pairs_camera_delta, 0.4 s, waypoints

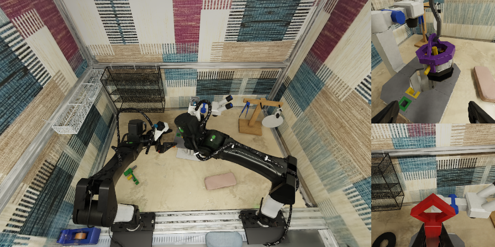R 33 -51 679, 5 -64 77, 100 7 -1, 14. L -68 69 779, 91 -8 40, 32 76 -57, 80. Camera 884, -1 -63 -77

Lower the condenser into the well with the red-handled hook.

R: position x=-1 y=-7 z=+32 rotation rx=-0.3 ry=+6.2 rz=+4.0 grip=-14 | L: position x=-6 y=-16 z=+23 rotation rx=-3.6 ry=-1.8 rz=+11.4 grip=+1
